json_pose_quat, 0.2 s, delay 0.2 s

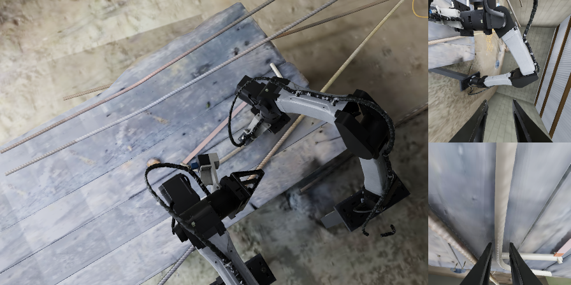R 347 -105 19, 1 -13 -99, 98 20 -2, 28. L 184 81 319, 11 -95 -30, 14 -28 95, 40. Camera 64 263 1253, 25 -15 -96, -51 -86 0
{"right": {"position": [0.347, -0.105, 0.019], "rotation": [0.044, 0.630, 0.774, -0.049], "gripper": 0.028}, "left": {"position": [0.184, 0.081, 0.319], "rotation": [0.593, 0.800, 0.086, 0.002], "gripper": 0.040}}

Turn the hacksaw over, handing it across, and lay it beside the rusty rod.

{"right": {"position": [0.342, -0.108, 0.065], "rotation": [0.044, 0.627, 0.776, -0.054], "gripper": 0.053}, "left": {"position": [0.222, 0.151, 0.319], "rotation": [0.584, 0.775, 0.216, 0.107]}}
